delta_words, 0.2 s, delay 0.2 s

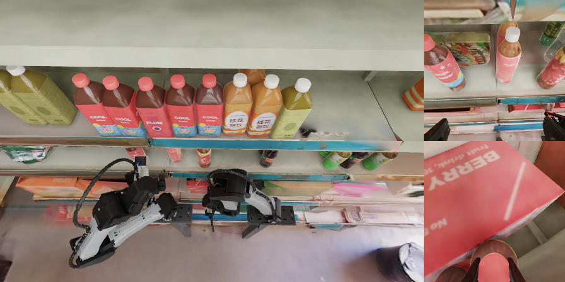R -3 1064 333, -32 64 70, -87 -50 6, 28. L -233 737 295, 5 54 84, 100 -2 -4, 93. Camera 1297, 0 86 51, 100 0 0

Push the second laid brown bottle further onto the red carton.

R right 5 down 2 away 25 tipaway 1 ccw 2 tipright 1 close 28 L right 0
